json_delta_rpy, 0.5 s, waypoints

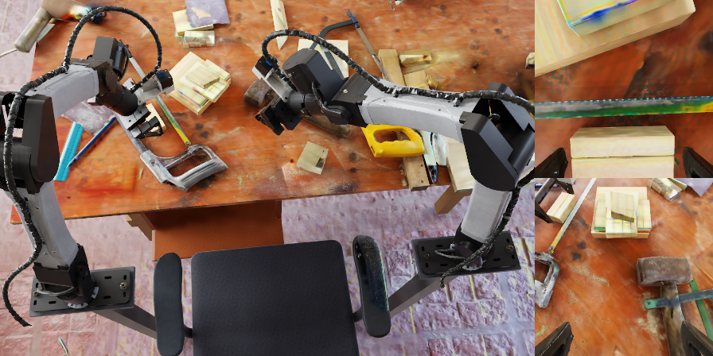R 332 -27 129, 49 53 -70, 74 -67 1, 89. L 391 261 21, 14 -32 -94, -89 -45 2, 93. Camera -223 21 983, 41 -2 -91, -9 -100 -2

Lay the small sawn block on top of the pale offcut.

{"right": {"position": {"x": 2.5, "y": 4.4, "z": 22.7}, "rotation": {"roll": 3.2, "pitch": -2.7, "yaw": 0.2}}, "left": {"position": {"x": 4.1, "y": -1.6, "z": -1.6}, "rotation": {"roll": 0.0, "pitch": -0.8, "yaw": 1.1}}}
